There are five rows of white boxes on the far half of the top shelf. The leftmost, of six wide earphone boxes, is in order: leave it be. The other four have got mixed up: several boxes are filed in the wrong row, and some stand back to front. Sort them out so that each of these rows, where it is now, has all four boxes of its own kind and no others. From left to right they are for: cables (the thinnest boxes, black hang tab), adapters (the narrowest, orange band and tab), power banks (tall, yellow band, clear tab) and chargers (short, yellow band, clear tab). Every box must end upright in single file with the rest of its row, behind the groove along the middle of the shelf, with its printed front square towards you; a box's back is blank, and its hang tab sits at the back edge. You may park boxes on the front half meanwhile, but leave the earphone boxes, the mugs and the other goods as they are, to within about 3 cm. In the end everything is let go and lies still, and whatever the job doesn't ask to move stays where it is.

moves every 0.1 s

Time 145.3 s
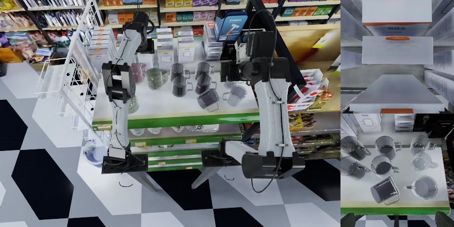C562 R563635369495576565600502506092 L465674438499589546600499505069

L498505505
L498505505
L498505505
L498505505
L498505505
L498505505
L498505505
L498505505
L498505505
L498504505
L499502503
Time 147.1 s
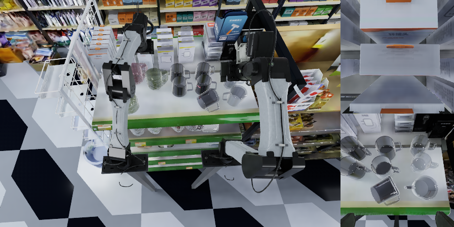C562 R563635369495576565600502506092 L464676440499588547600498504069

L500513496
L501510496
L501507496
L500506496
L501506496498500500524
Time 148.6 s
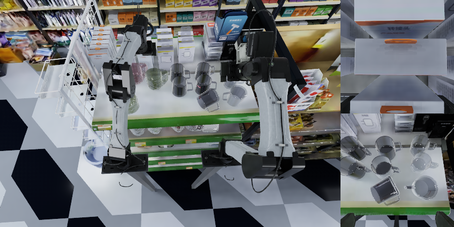C562 R563635369495576565600502506092 L464678440499589546600499504091

L503438500513500499500
L498425501518500500500
L492418502521501500500
L475423507522501501500
L458436508519501502500
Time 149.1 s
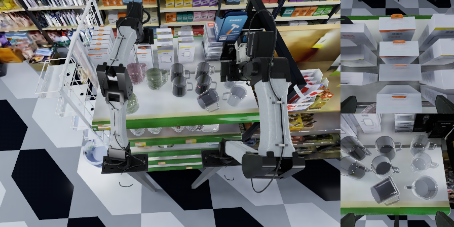C562 R563635369495576565600502506092 L461657444500577564600497503091

L444463511513501502500
L440484512508503502500
L453508509501505501500
L467526508496506500500
L486542507491506499500
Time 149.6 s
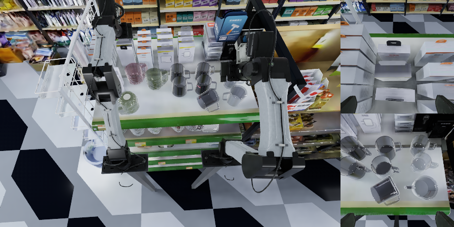C562 R563635369495576565600502506092 L437652449497571570600499505091

L498551506489506499500
L503544503490504499500
L502531502493503500500
L501515501496502500500
L501504502
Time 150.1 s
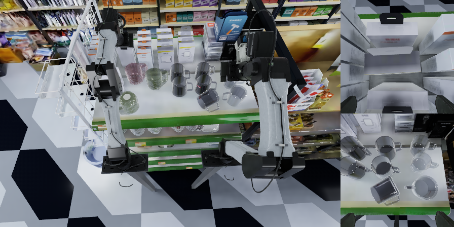C562 R563635369495576565600502506092 L436669449501580560600499501091

L501499501
L501499501
hold
hold
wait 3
L500508500498500499500
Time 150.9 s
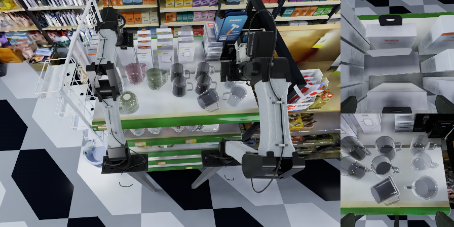C562 R563635369495576565600502506092 L436669450501580560600499500091

L499515499497500499500
L499521499496500500500
L500524498495501500500
L500528498495501500500
L500532497494500500500
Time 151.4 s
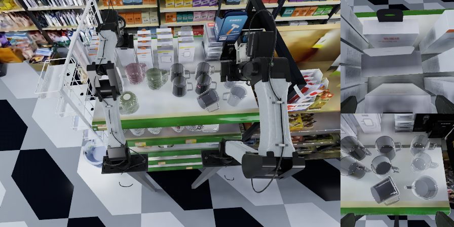C562 R563635369495576565600502506092 L436672450502581559600498499091

L501534496494500500500
L501534496494500500500
L500528495495500500500
L501522495495500500500
L501516495496500500500
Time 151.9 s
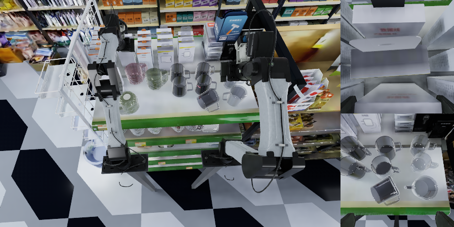C562 R563635369495576565600502506092 L436679450502582557600498499091

L500514496497500500500
L501513496497500500500
L500514495496500500500
L501513495496500500500
L501513495497500500500
L501513496497500500500
L500513495497500500500
L500512495497500500500
L501512495497500500500
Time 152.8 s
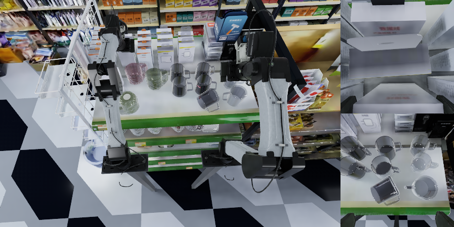C562 R563635369495576565600502506092 L436679450502582557600498499091

L500511496497500500500
L501511496497500500500
L501510496497500500500
L500510496497499500500
L500510496497499500500
L500510496497500500500
L500510496497500500500
L500510496497500500500
L501510496497499500500
L500510496497499500500
L500510496
L500510496
L501510496
L500510496497499500494
L501510496497499500494
L500510496497499500488
L500510496497499500488
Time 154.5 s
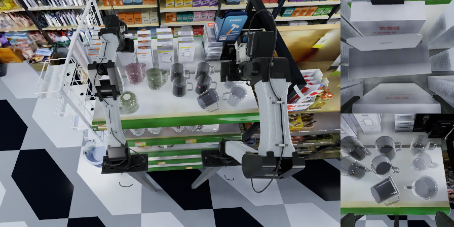C562 R563635369495576565600502506092 L436679450502582556600498499080

L501510496497499500488
L500510496497499500488
L500510496497499500494
L500510496497499500494
L500499497499500500494
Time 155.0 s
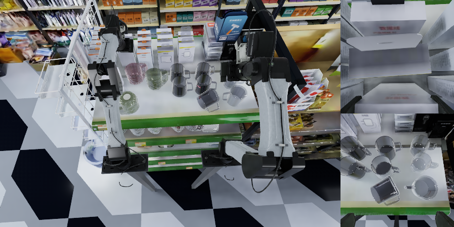C562 R563635369495576565600502506092 L436679450502582556600498499078

L500488498500500500504
L500477496
L500467497503500500500
L500456498507500500500
L500451493508500500500
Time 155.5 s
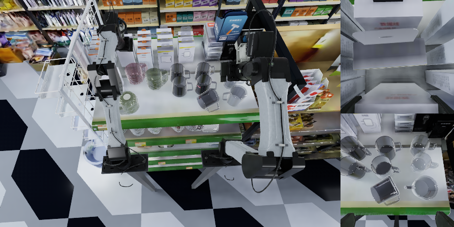C562 R563635369495576565600502506092 L436677448502585553600498499078

L500439488510500500500
L500424485513500500500
L501414480515500500500
L502415477514500500500
L502423472512500500500
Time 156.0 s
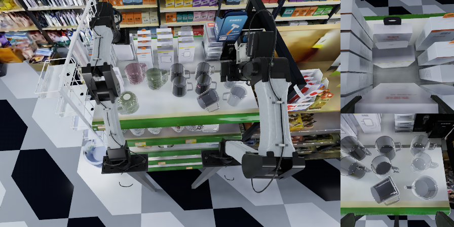C562 R563635369495576565600502506092 L436660444502580560600498499078

L502430468509500500500
L506438456506503500500
L509442447504506500500
L520453444503517500500
L529463446503527500500
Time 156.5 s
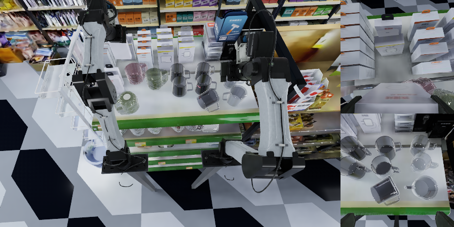C562 R563635369495576565600502506092 L439642426508580560600498491078

L538477452503534500500
L543487457502538501500
L545490459503540501500
L546489459504541500500
L547486458505541500500
